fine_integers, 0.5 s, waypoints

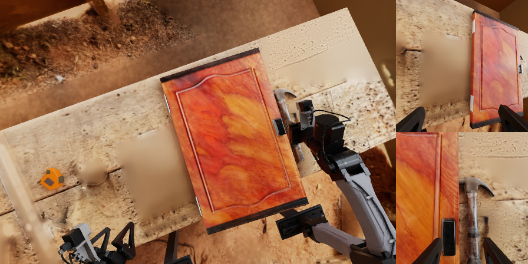R 433 -340 162, 55 -13 -83, -6 -99 12, 51. L 327 308 308, 52 -40 -75, 2 -88 47, 91. Camera 490 54 917, 2 -7 -100, -33 -94 6
43254,-33989,16227,28841,-311,8676,5139,32711,30762,30840,25640,2016,7175,9101

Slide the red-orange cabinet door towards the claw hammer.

41760,-32874,13076,29670,-325,7160,5236,32682,30749,30855,25638,2020,7161,9200
